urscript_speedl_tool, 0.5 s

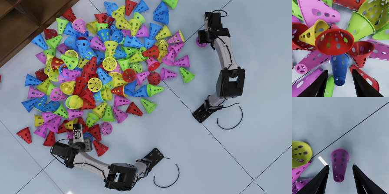R 307 1429 394, -3 97 24, 99 0 11, 59. L -324 1427 -144, -1 96 27, 99 -2 12, 59. Camera 1499, 0 100 5, 100 0 0

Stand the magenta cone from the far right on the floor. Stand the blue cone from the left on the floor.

speedl(in_tool([-0.007, -0.001, -0.002, 0.00, -0.02, 0.04]), a=5) # right
rq_move(148) # right
speedl(in_tool([-0.002, 0.007, -0.003, -0.02, -0.02, -0.01]), a=5) # left
rq_move(149) # left
